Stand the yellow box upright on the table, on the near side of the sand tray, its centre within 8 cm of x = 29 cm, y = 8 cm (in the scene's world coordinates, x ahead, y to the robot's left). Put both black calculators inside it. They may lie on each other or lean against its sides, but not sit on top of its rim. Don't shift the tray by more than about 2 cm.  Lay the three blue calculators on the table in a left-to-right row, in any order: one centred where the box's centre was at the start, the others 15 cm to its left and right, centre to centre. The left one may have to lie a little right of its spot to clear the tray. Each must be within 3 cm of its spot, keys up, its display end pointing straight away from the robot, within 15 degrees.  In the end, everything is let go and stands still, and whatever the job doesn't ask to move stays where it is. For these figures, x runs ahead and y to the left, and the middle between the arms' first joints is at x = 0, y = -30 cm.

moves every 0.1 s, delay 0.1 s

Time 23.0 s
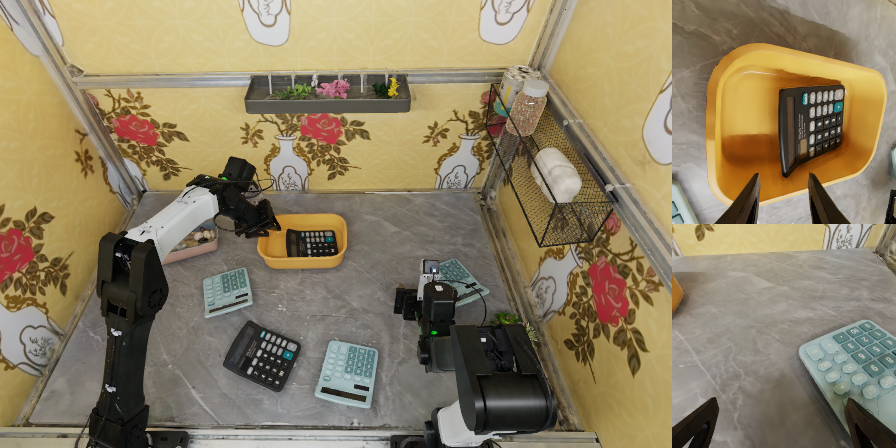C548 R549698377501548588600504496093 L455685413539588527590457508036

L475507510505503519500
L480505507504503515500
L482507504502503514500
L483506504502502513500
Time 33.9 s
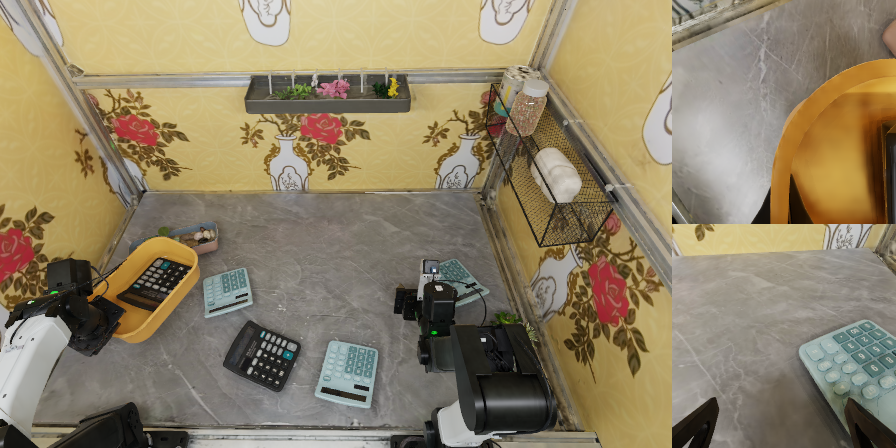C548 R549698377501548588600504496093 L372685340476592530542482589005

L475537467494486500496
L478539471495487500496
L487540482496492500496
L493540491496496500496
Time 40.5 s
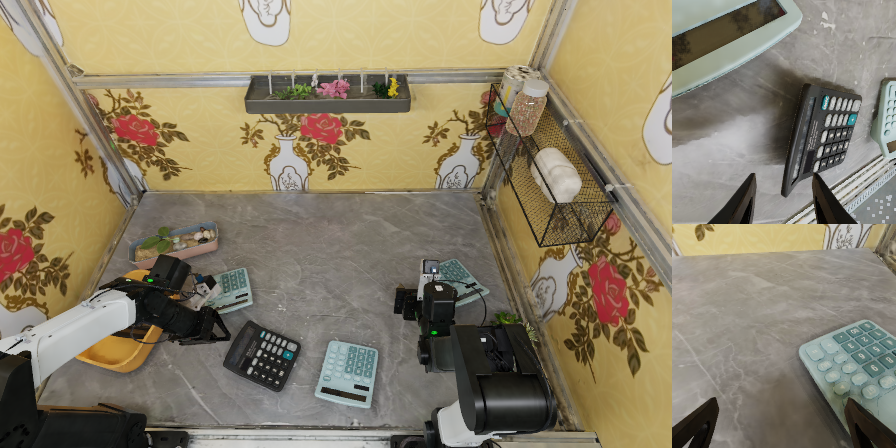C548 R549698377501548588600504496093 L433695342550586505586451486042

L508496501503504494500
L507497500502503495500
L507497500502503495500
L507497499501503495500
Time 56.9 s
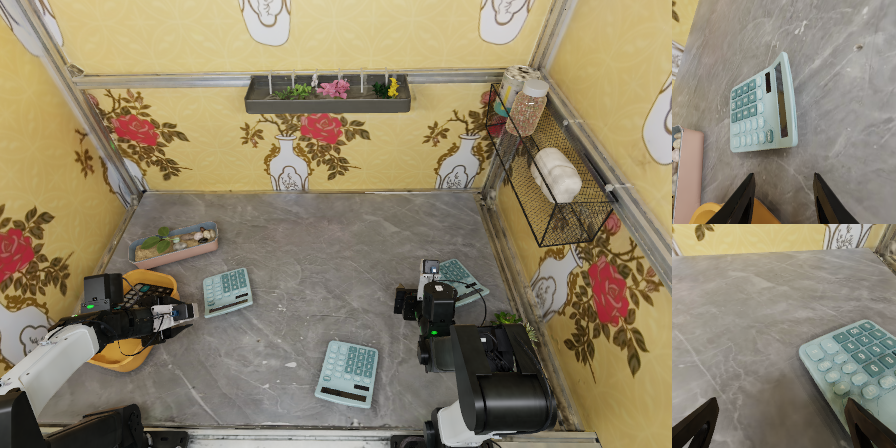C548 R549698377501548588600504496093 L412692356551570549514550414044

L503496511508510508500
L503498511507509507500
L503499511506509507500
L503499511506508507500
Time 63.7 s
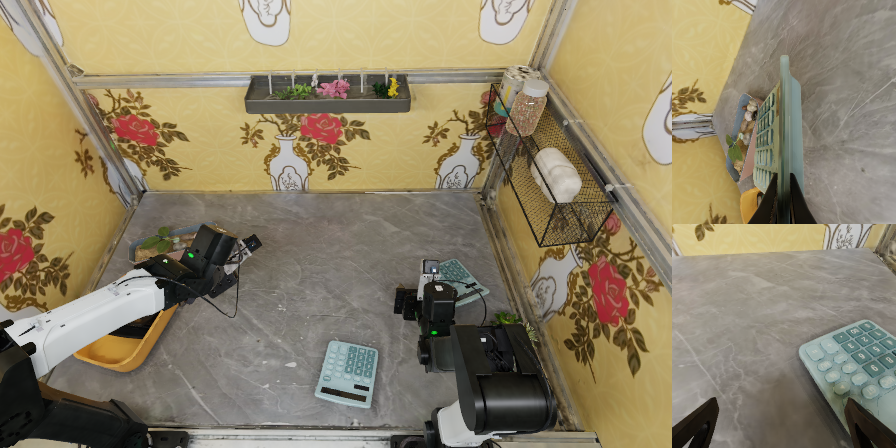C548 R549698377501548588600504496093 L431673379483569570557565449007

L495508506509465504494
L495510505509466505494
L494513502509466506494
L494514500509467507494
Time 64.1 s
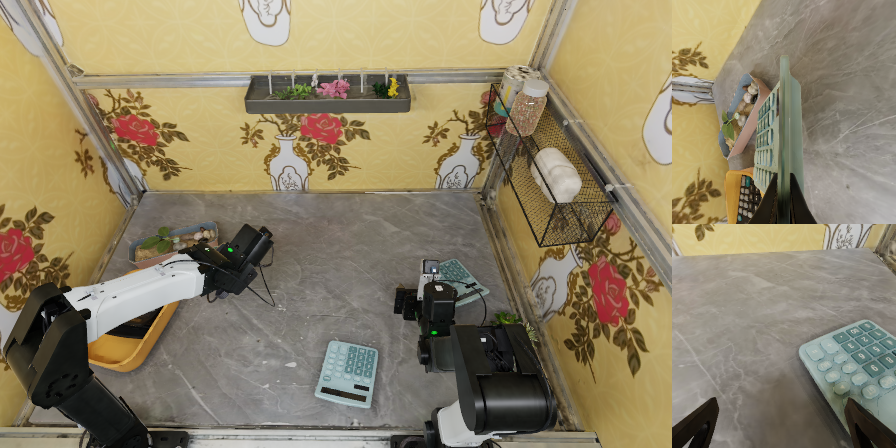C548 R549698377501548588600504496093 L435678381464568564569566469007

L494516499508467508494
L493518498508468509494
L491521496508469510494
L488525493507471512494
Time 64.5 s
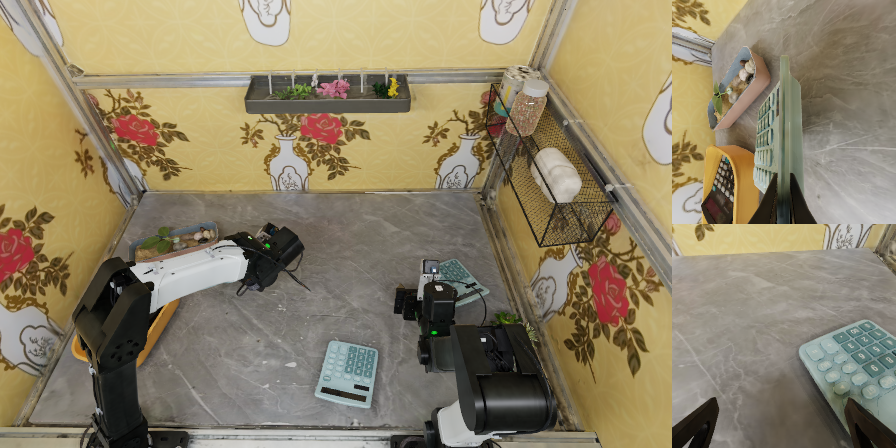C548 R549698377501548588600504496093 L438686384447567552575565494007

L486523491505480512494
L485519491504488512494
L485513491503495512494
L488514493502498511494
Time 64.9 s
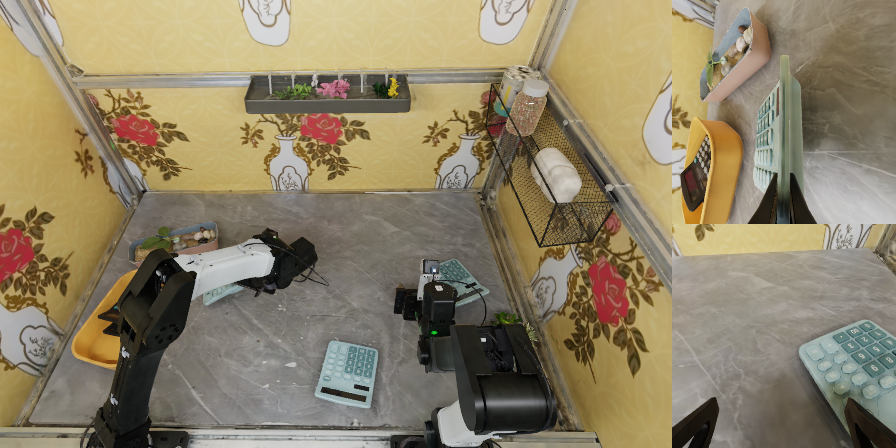C548 R549698377501548588600504496093 L438693383438564544575566509007

L492522494500499512494
L496529495499500512494
L500535495499500510514
L503539495498500507507
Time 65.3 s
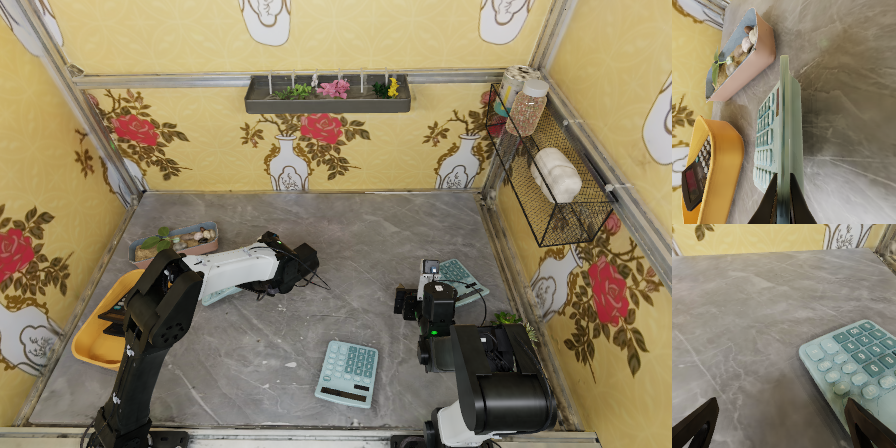C548 R549698377501548588600504496093 L437697383434559546570571511009

L502532495498499504506
L499519496499500505500
L496509496500500506508
L495506496500501507508
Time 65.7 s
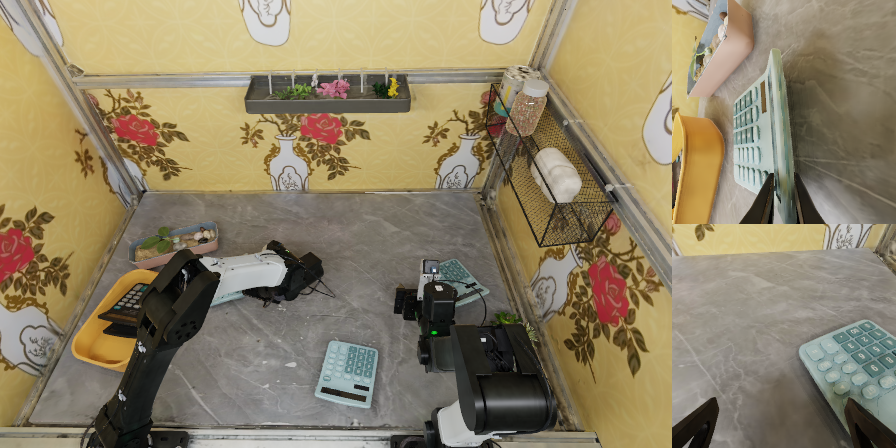C548 R549698377501548588600504496093 L439704383435561544572569511019

L495506496499501507512
L495506495499501508508
L498502492499501508500
L502499489499501508500
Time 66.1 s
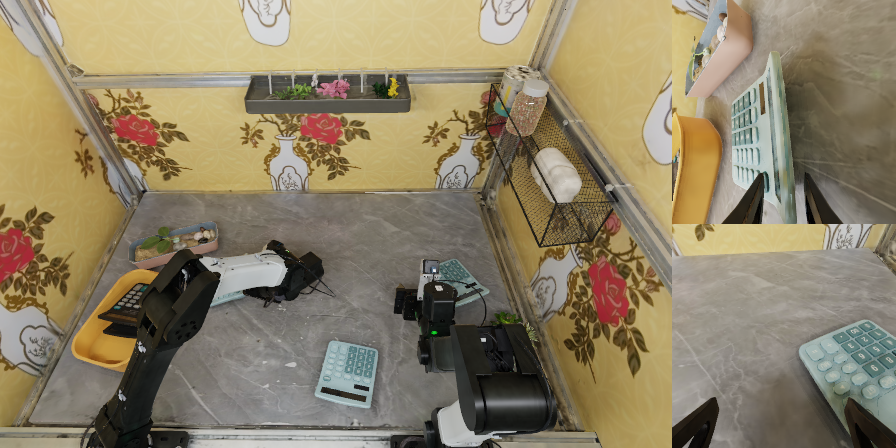C548 R549698377501548588600504496093 L440704383435561544572568511030

L508492486498501508500
L511487485498501508500
L510479483498500508500
L507475481497500508500
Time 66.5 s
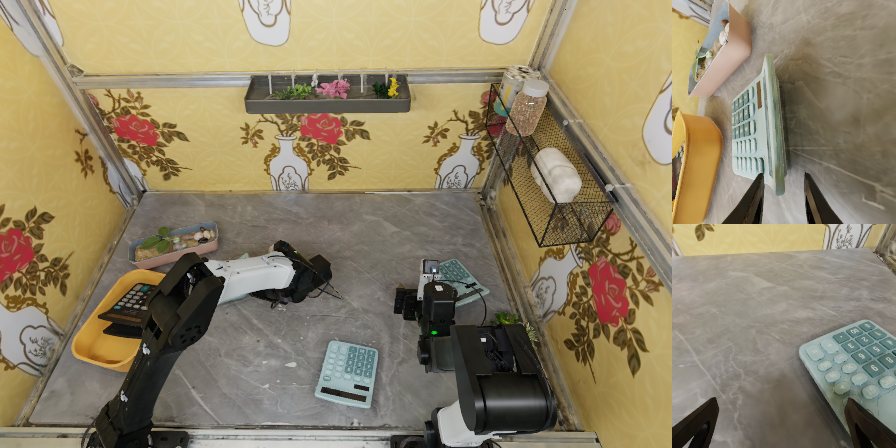C548 R549698377501548588600504496093 L446700381436561547573568512030

L499483484496499509500
L494491487496499509500
L490498490496499509500
L490501491496499508500
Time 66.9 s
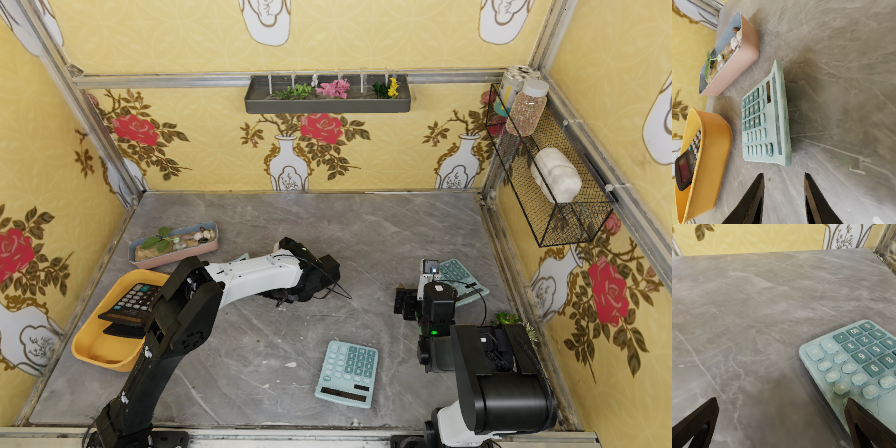C548 R549698377501548588600504496093 L448695379435560546572569512030

L491502493497500507500
L492502494497500507500
L493502495497500506500
L495502496498501505500
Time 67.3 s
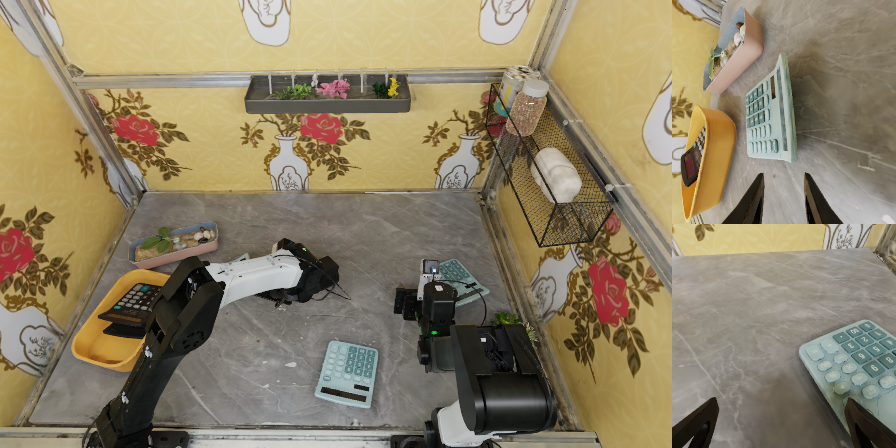C548 R549698377501548588600504496093 L447696377433559544569571511030

L497500498499501504500
L498498500
hold
hold
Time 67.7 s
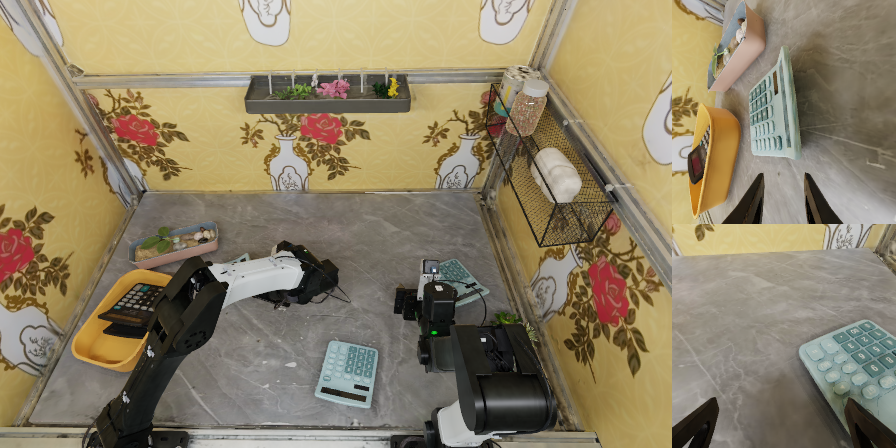C548 R549698377501548588600504496093 L446696377431558544568573510030

hold
hold
hold
hold
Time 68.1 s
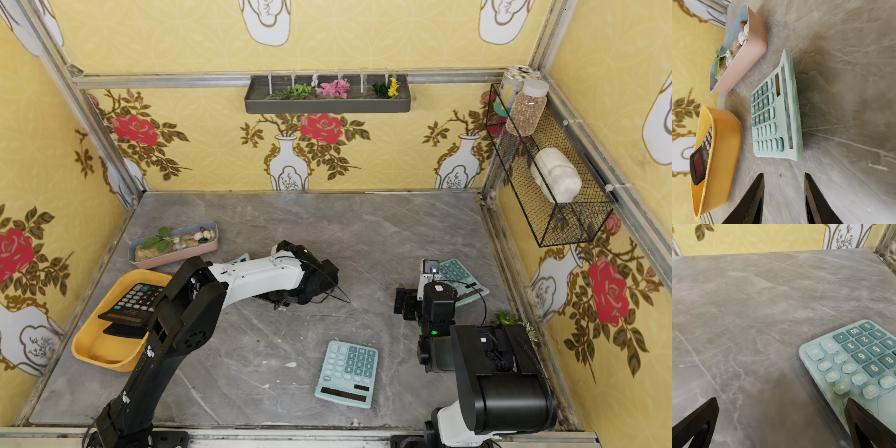C548 R549698377501548588600504496093 L446696377431557544567574510030

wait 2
R485499499500501503500 L494489500503497496500
R470498498500503505500 L488477499505494493500
R470498498500503505500 L488474500506494492500
R471497498500506507500 L484465501509492488500
R473495500501509508500 L478463501510490486500
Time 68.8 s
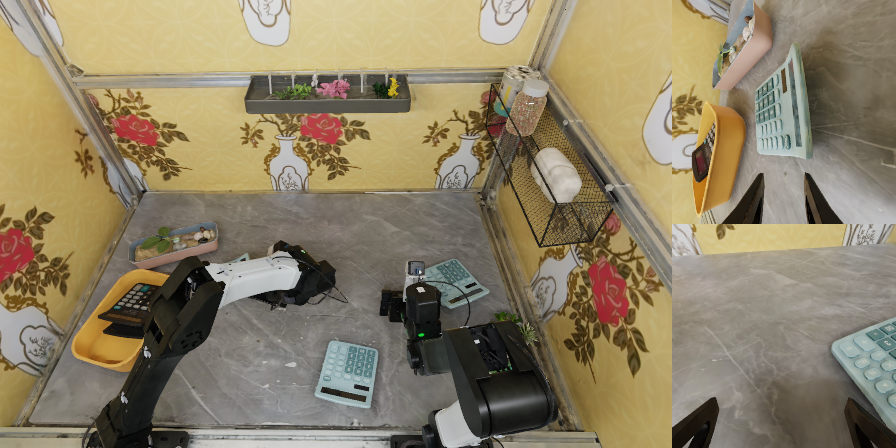C548 R539698375497548588600509499093 L443693376431557544568572513030

R465494500501510509500 L473465501511489485500
R462494501501510510500 L473470501512488483500
R466497500500512510500 L475474502512488483500
R467498499500513510500 L476476502512489482500
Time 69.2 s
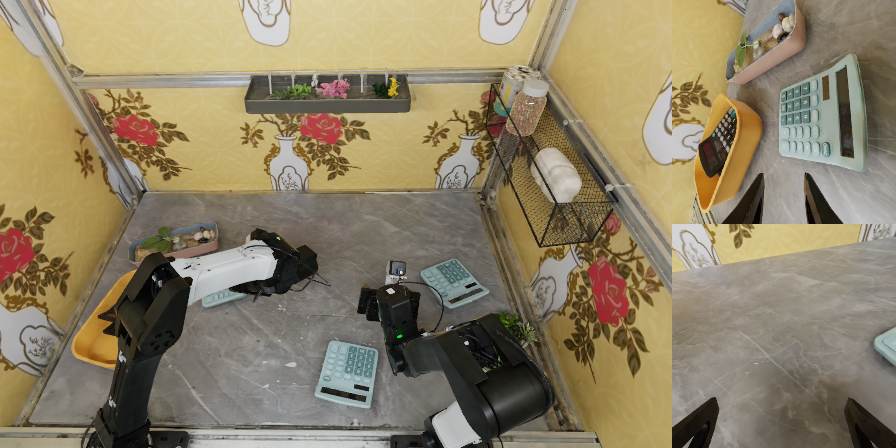C548 R523696375495546589598518497093 L433684376431560541572565526030

R482499499499511507500 L486482503510492485500
R481499500500511507494 L485483502510492485500
R477499499499511507494 L483484503511492484500
R465499498499510508500 L476483502511490483500
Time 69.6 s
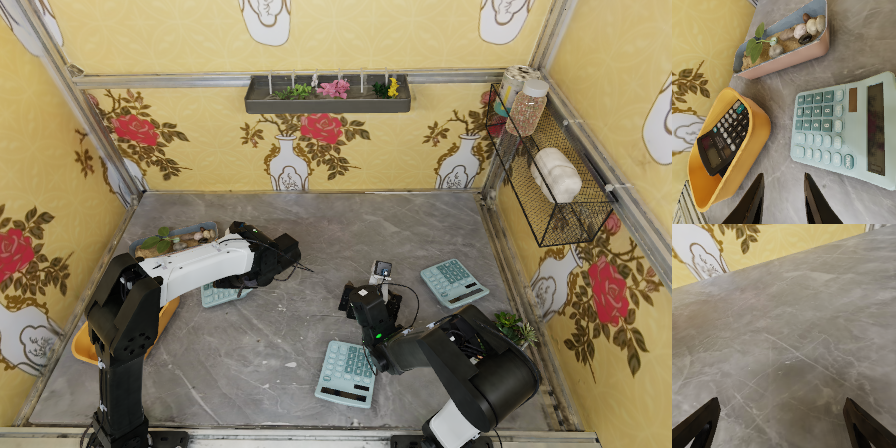C548 R514695375497546589596526490088 L426680376433563540575557535030

R462498498500510509491 L474479503513489482500
R465499498500512509491 L476479504514490481500
R467501497499512509495 L476482503514490482500
R466501497499512509492 L476483504514490482500
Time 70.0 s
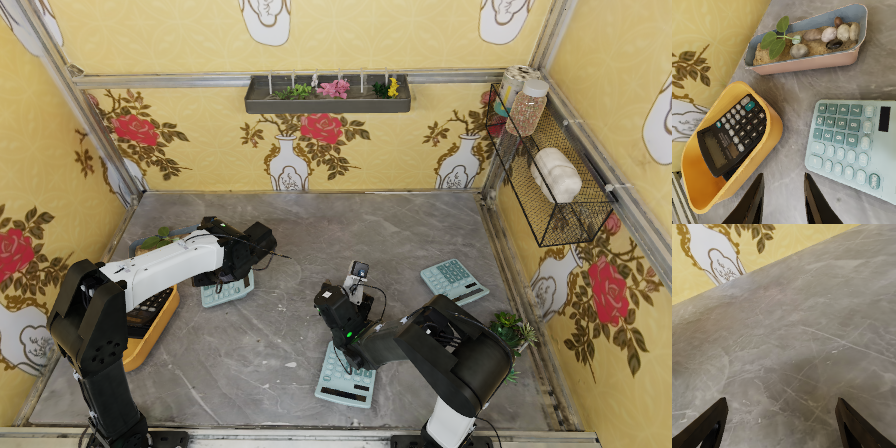C548 R497694375495545589592537487079 L416676375436567539576544548030

R466500497500512509492 L476484505514491482500
R466502496500511508500 L476484506514491482500
R467502496500511508492 L477484506514492483500
R467502496499511508492 L477484507514493483500
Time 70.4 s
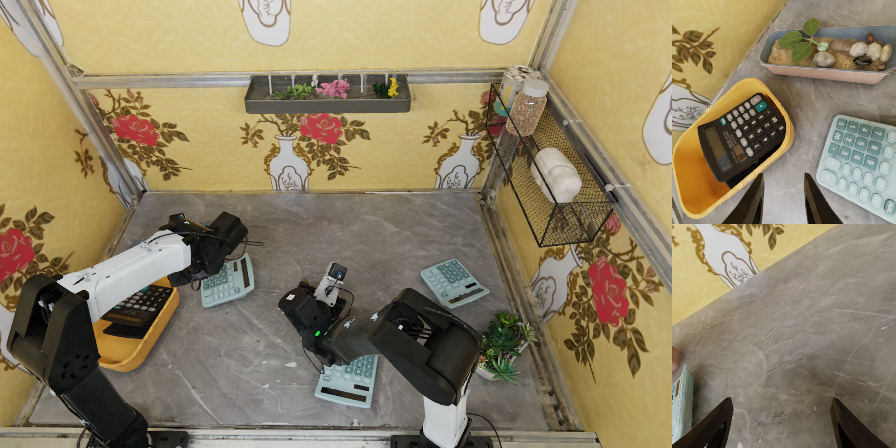C548 R483693375495544590586548481068 L405673375440571538573530561030

R466502497499511508495 L477485506514493483500
R480503497500509504500 L487488507511496487500
R481505496500509504490 L488487508512496487500
R479506496500509504490 L486488509512496486500
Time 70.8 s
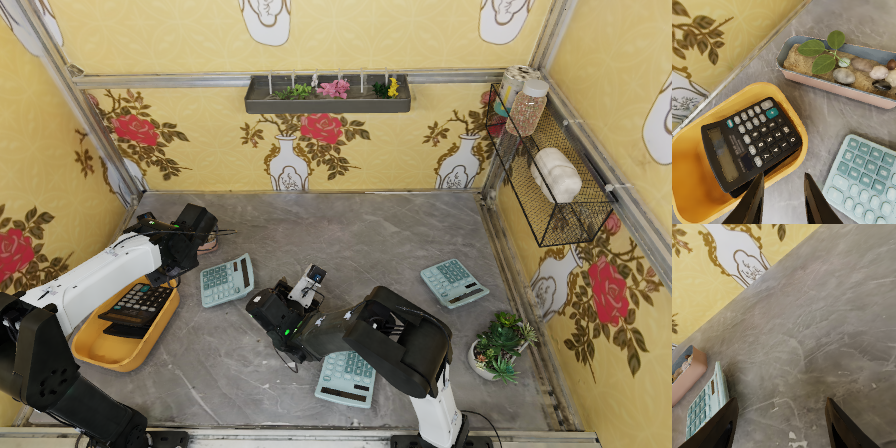C548 R471692375496544590579557476059 L397671375443573538570518569030

R467504497500509506495 L479487507514494485500
R462503496500509507492 L475485507515493484500
R464504496500510506492 L478485508516494485500
R470506496500510505495 L482486510516495486500
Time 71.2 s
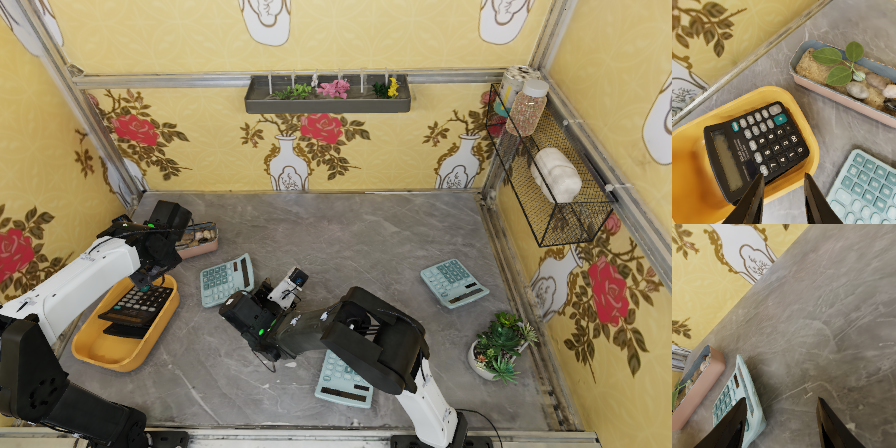C548 R456691375496543590570566472047 L388670373447577537563506577030

R483508496500508502500 L489487511514498488500
R489509497500508501500 L492488512513499489500
R491509498500507500500 L494489512513499490500
R488508499500507500500 L494489511513499491500
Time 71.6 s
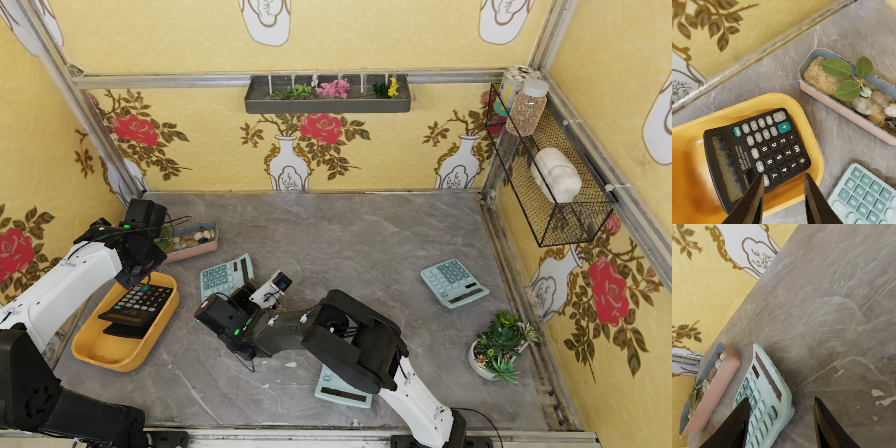C548 R448691375497543590563571468047 L382671373451579537558497581030

R490507497501505499500 L495488510513499492500
R494508497501505498500 L496487511512500493500
R497508497501504497500 L497486511512500494500
R497507498501504497500 L498486511512500494500
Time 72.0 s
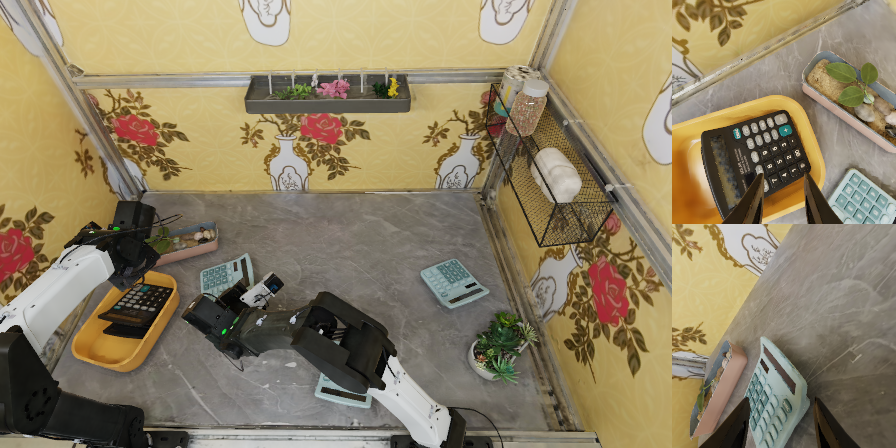C548 R443692375498543590559573467047 L380671373454580538555492583030

R497506498501504497500 L498486511511500495500
R496506498501504497500 L497485511512500495500
R497507498501504497500 L497485511512500495500
R500507497501503496500 L499485510511501496500
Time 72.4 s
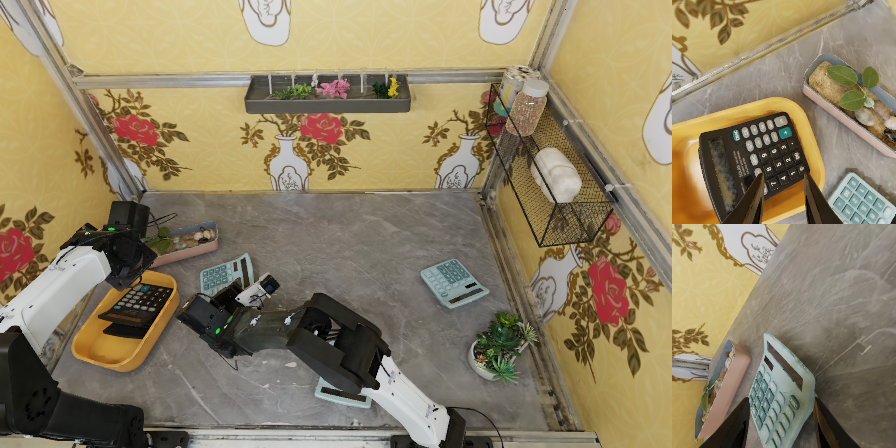C548 R440692376498543590556575466047 L378672373455580539553490584030

R503507497501503495500 L501485510510501496500
R505506497501502495500 L502484511510502497500
R504506498501502495500 L502484511510502497500
R504506498501502494500 L501484511510502497500
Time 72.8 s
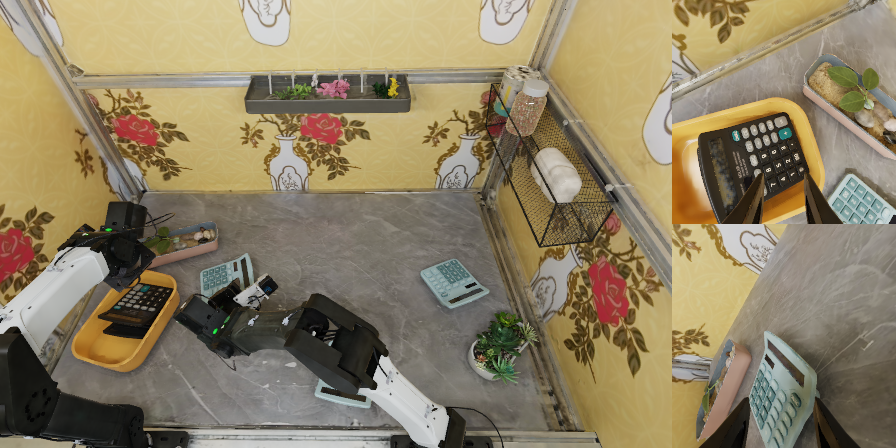C548 R440692375498543590556575465047 L378672374456580540553488584030

R504506498501502494500 L501486509509501498500
R504505498501502495500 L501490507506501499500
R503503498501501497500 L501496505503501500500
R502500499 L501499503
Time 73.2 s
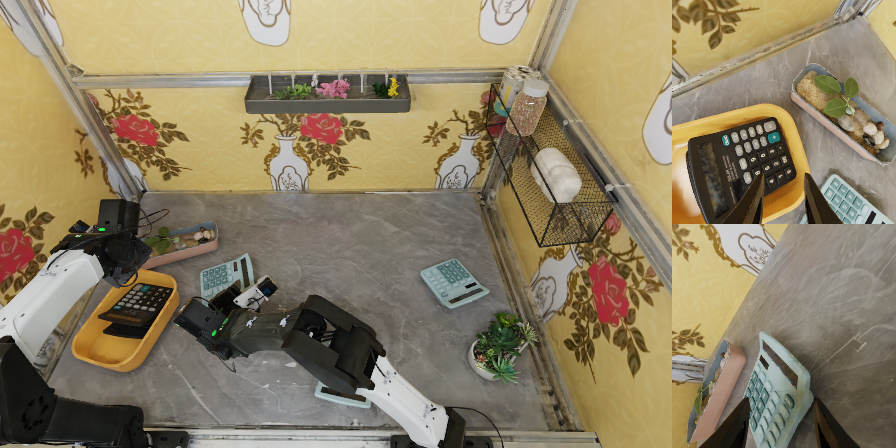C548 R441694375501543590558573465047 L379668376458578546553480582030

hold
hold
hold
hold
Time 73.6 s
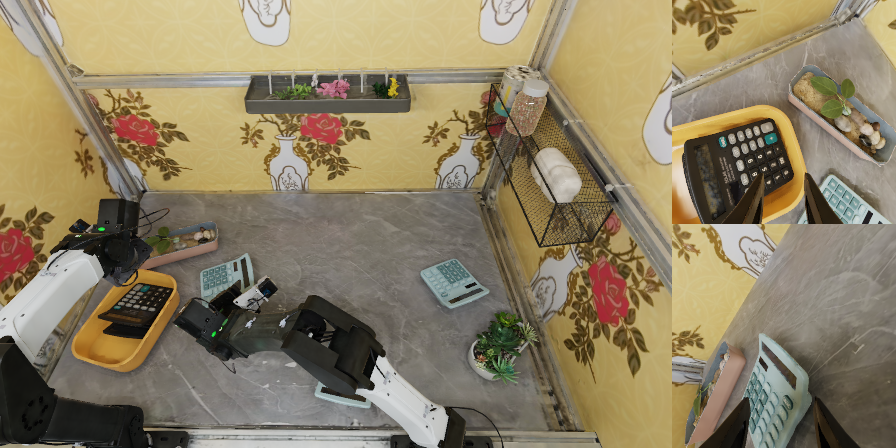C548 R441694375502542591558573465047 L379668376458578547554480582030

R501515503
R502530505
R503532506
R505528507
R503515509
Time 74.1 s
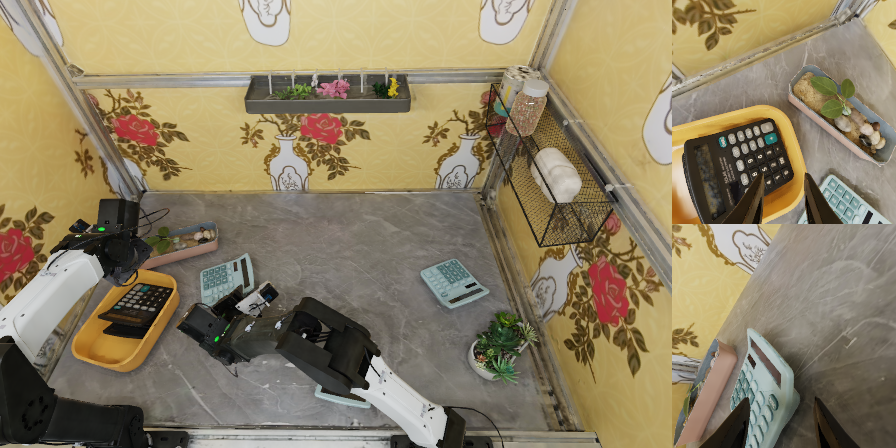C548 R441702375502542591560572465047 L379668376458578547554480582030

R502507513
R502507516
R501510520
R499511522
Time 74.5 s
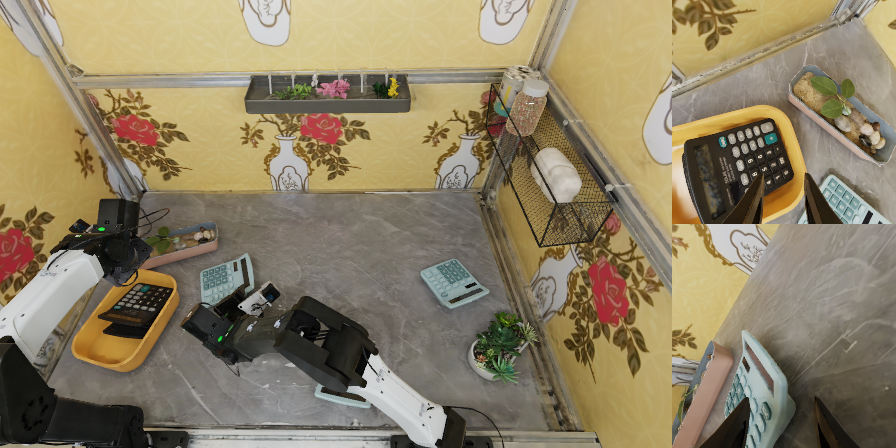C548 R442703378503541591559573465047 L379668376458578547554480582030

R497509520
R497506518498498502500
R497504511499497502495
R497504507499497502500
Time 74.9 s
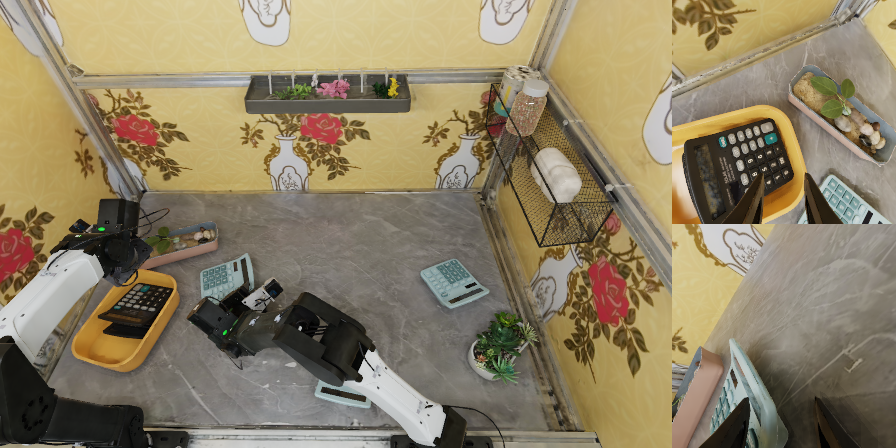C548 R443705382504541591559572465045 L379668376458578547554480582030

R497503505499498502473
R498504504498498501475
R496500502498498501470
R494496499498498500482
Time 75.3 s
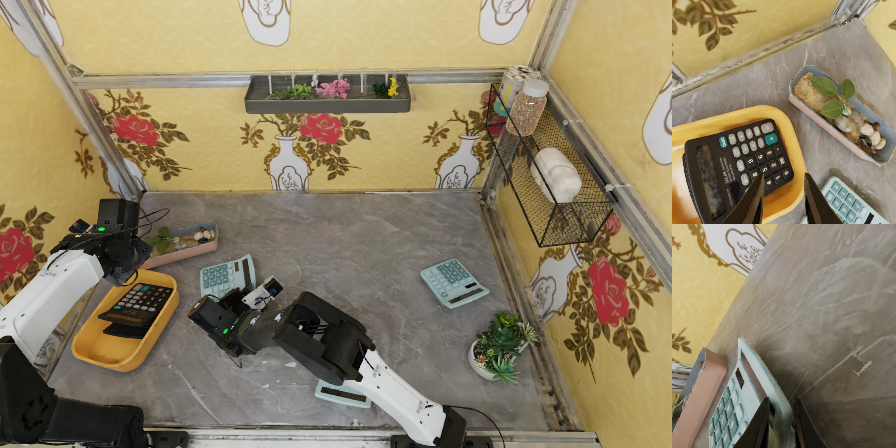C548 R441704383502539592557575466014 L379668376458578546554480582030

R493493495497498499487
R494492492496498497488
R491485490496498498488
R489480489497498498490
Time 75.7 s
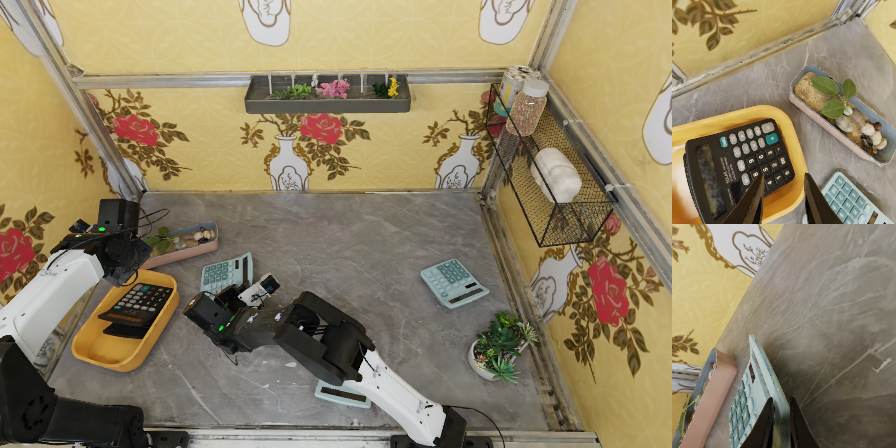C548 R439701383502540592557575466012 L379668376457578546554481582030

R487476490497498498490
R485473492497498498490
R490467494497498498491
R496464496498499498493
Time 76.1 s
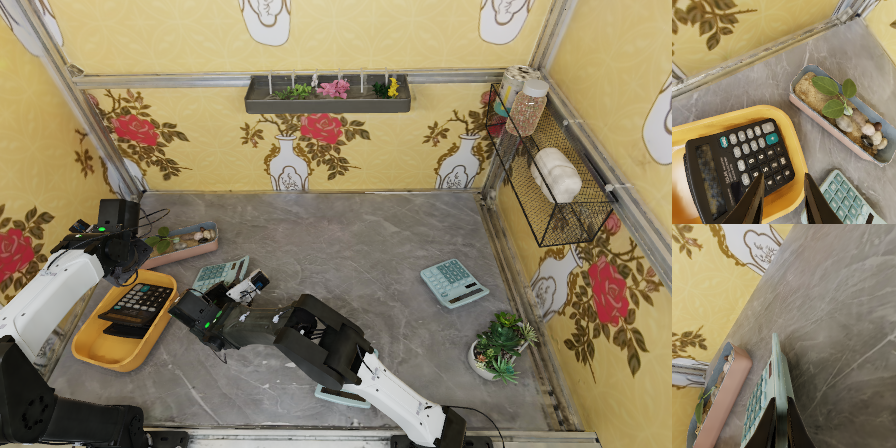C548 R434693381502541591558574466008 L379668376457578546554481582030

R500474498498499499493
R500478500499500502494
R499480500500500503494
R499480500500500504494
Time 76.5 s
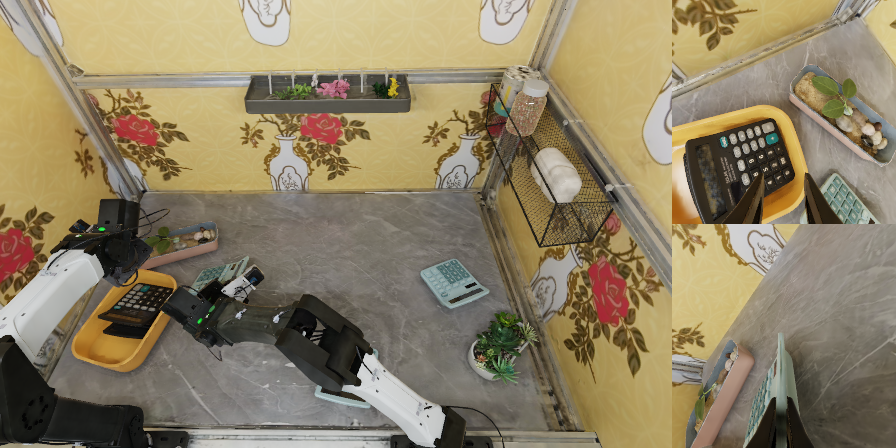C548 R435691380504543590561570464008 L379668376457578546554481582030

R499481501500499504494
R498481501501499504494
R498481501501499504494
R498482501501499504494
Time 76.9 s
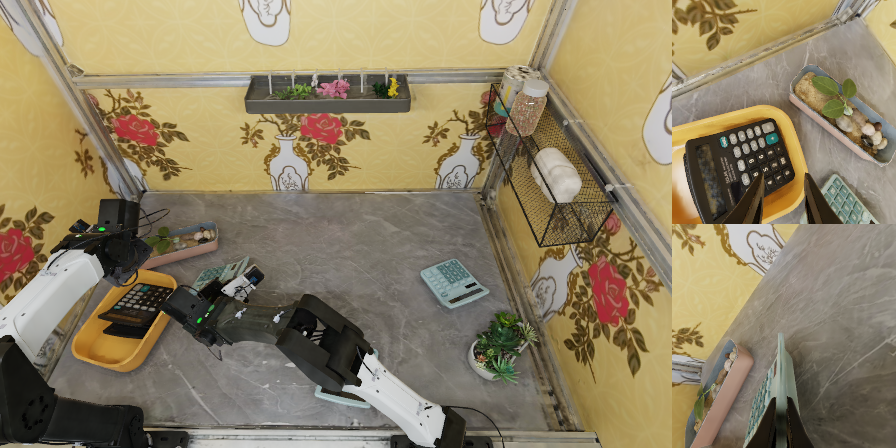C548 R435690380503543590561570464007 L379668376457578546554481582030

R498485501501500504494
R498491501501500503494
R499498501
R499501501
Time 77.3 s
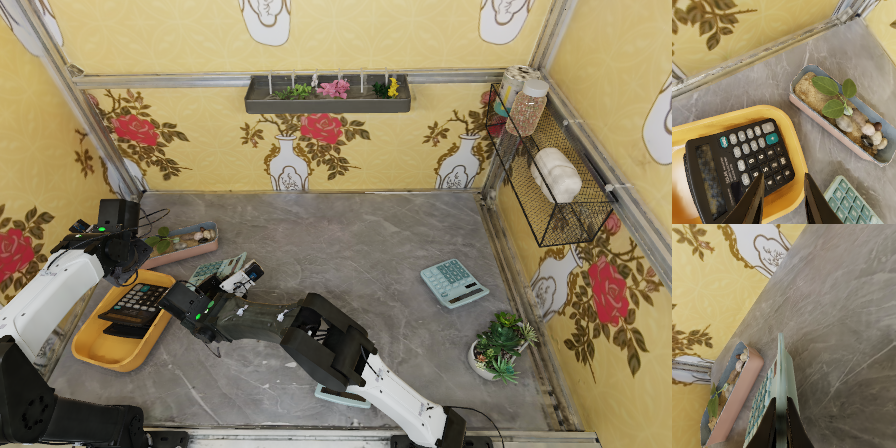C548 R434686380502543590560572465007 L379668376457578546554481582030

R499502501
R499501501
R499501501
R499502501
R499502501
R500502501
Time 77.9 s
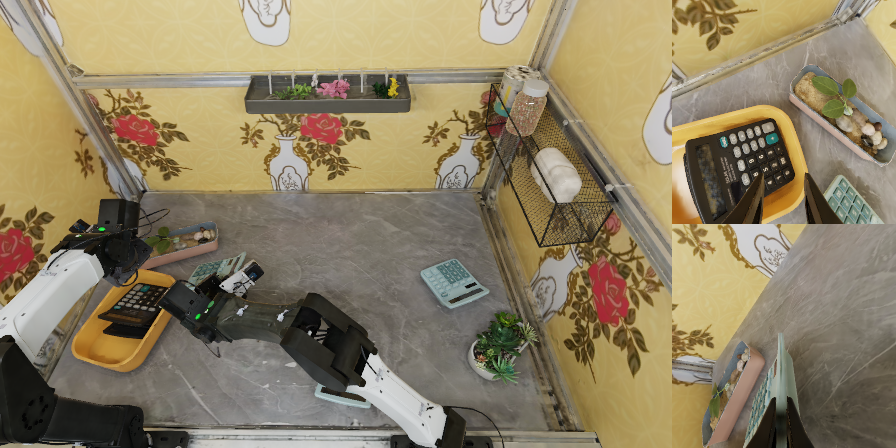C548 R434686380501542591559573465007 L379668376457578546554481582030

R500502500
R500503500
R500503500
R500503500
R500503500
R500502500
R500502500
R502502511500492499494
R504501522499484499494
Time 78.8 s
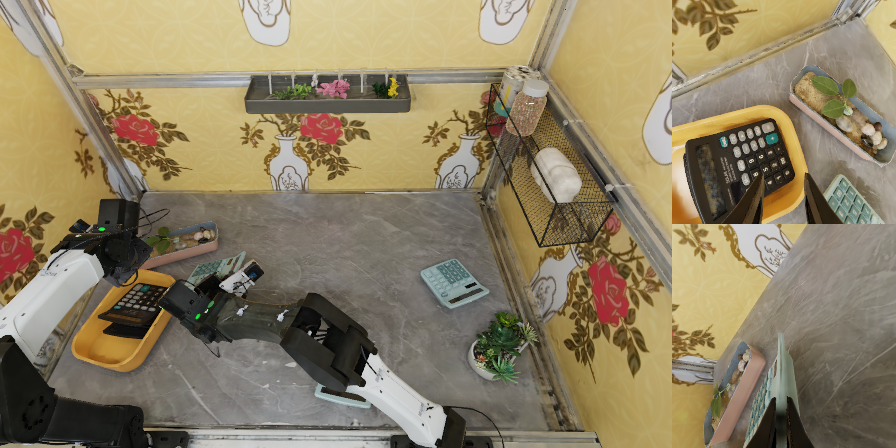C548 R433686380500542591559573466007 L379668376457578546554481582030

R507499529499478499494
R505486536501475501494
R499477535502472503494
R493478529502469503494
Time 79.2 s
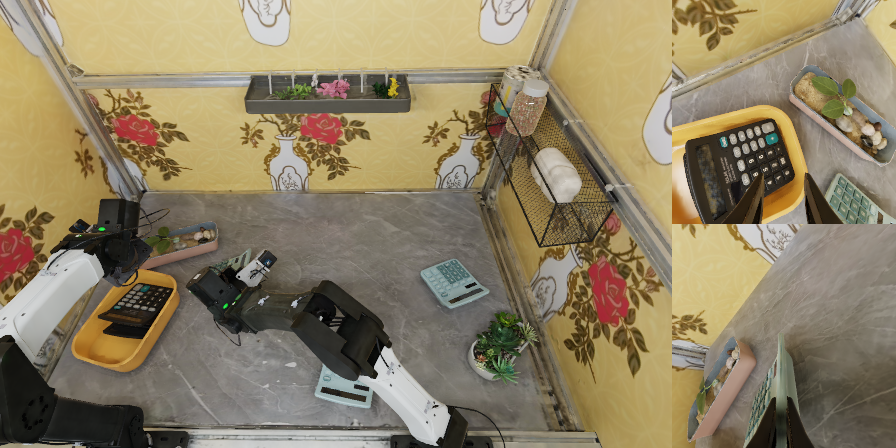C548 R440690391485546587567570475007 L379668376457578546554481582030

R490479525502467504494
R490480522503466504494
R491479522503466504494
R491479521503466504494
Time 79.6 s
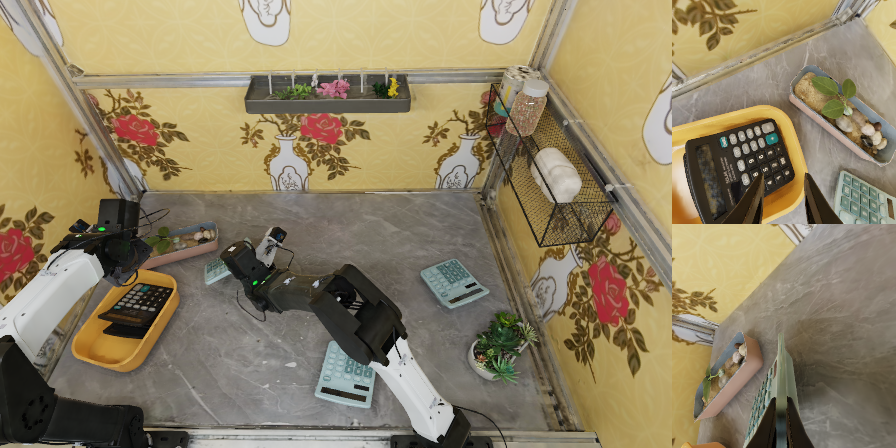C548 R442690401463548579571570491007 L379668376457578546554481582030

R491478519503466504494
R490477518503465505494
R488476518503465505494
R488483518503465504494
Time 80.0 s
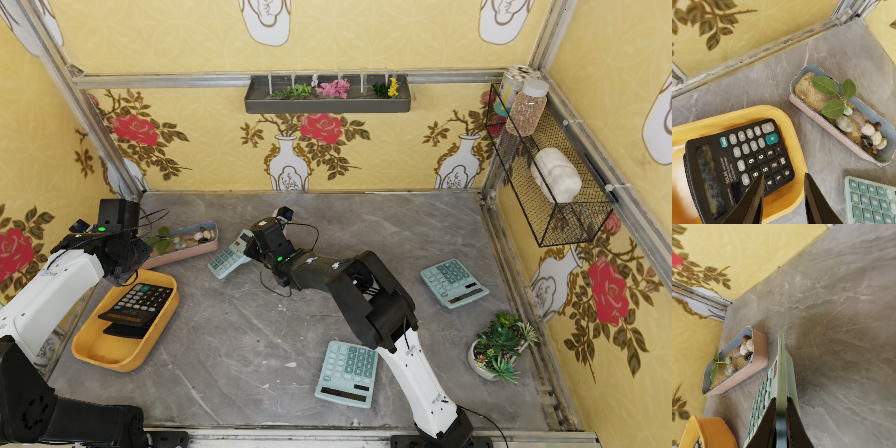C548 R444684410442546567569572511007 L379668376457578546554481582030

R490497515501465501494
R493511511498465499494
R495518508497465498494
R497517506497464498494
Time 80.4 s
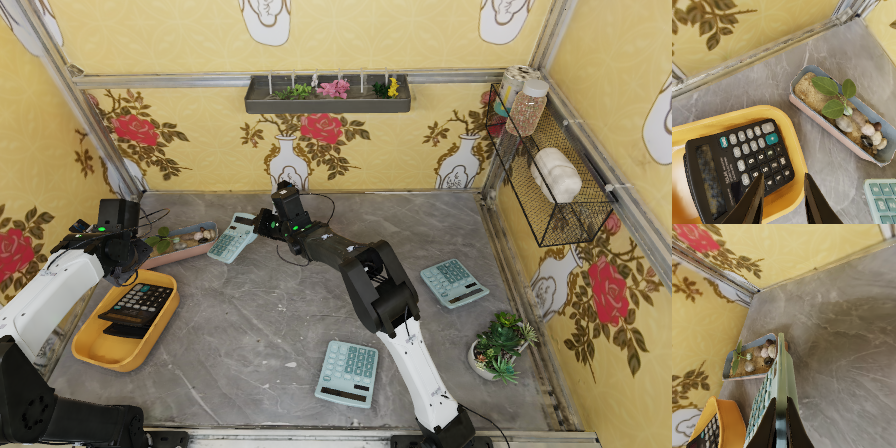C548 R444681420425543551563572531007 L379668376457578546554481582030

R498516504497464499494
R498517502496464499494
R498526492495473499494
R499537482493481499494
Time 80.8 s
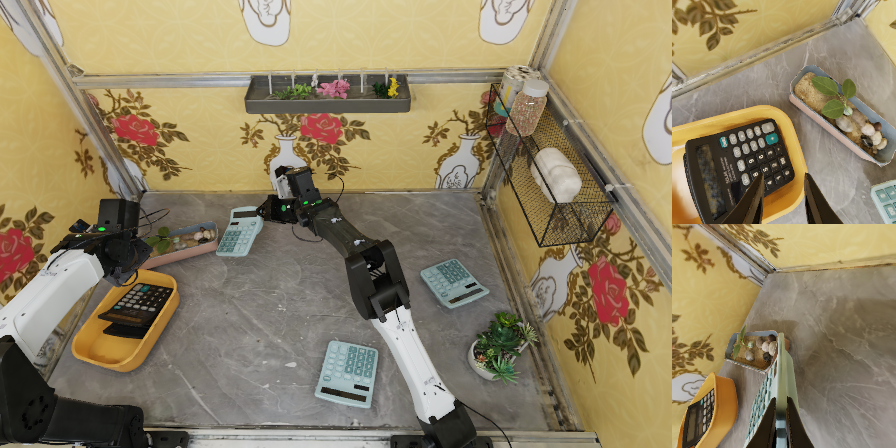C548 R444680430415542532552569549007 L379668376457578546554481582030

R500542475491487498494
R496534479493490500494
R495524485496492502494
R494519488497493503494
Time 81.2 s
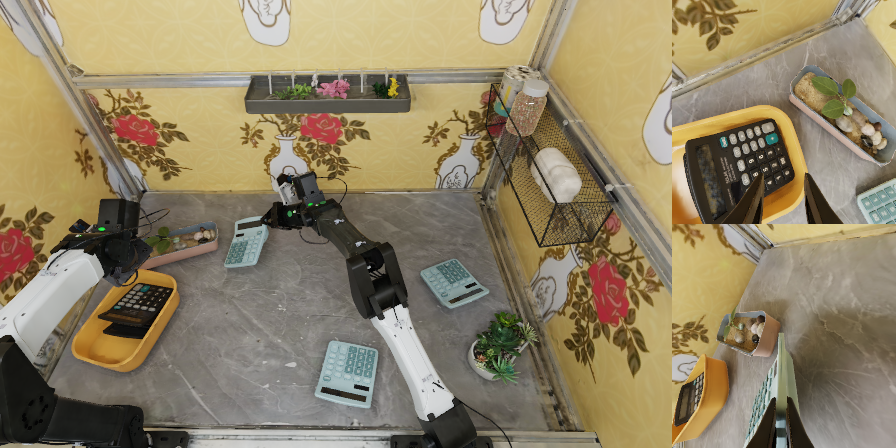C548 R446690426415547524552571547007 L379668376457578546554481582030

R496520492498493503494
R498522494499494503494
R500527496498494503514
R501531496498494502507
